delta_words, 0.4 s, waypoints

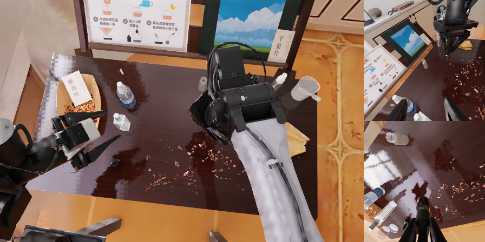R 55 606 156, -18 97 17, 71 24 -66, 18. L -145 531 125, 79 33 52, 46 24 -86, 50. Camera 760, 0 97 25, 100 0 0

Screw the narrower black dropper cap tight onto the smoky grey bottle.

R right 44 down 51 near 9 tipnear 5 ccw 14 tipright 11 close 4 L left 35 down 9 near 6 tipnear 17 ccw 6 tipleft 10 open 1
